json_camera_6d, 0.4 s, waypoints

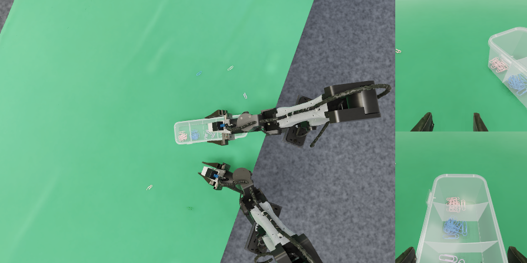R 45 -8 881, -89 12 44, -10 -99 6, 89. L 22 143 882, -84 -29 45, 37 -93 9, 40. Camera 961, 0 -8 -100
{"right": {"position": [0.045, -0.008, 0.881], "rotation": [-0.448, -0.007, -0.894, -0.101, -0.993, 0.058], "gripper": 0.089}, "left": {"position": [0.022, 0.143, 0.882], "rotation": [-0.393, -0.240, -0.888, 0.367, -0.926, 0.088], "gripper": 0.040}}

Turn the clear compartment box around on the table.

{"right": {"position": [0.011, 0.006, 0.861], "rotation": [-0.343, 0.125, -0.931, -0.535, -0.840, 0.084], "gripper": 0.048}, "left": {"position": [0.022, 0.143, 0.882], "rotation": [-0.392, -0.238, -0.889, 0.368, -0.926, 0.086], "gripper": 0.039}}
